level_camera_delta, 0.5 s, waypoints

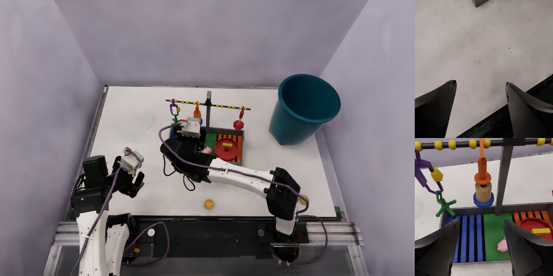R -40 746 454, 13 16 98, 99 4 -14, 57. L -250 815 287, 40 68 61, 82 3 -57, 64. Camera 987, 2 87 49, 100 -2 0

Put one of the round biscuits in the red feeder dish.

R637533449475493494501 L627545478502591500499
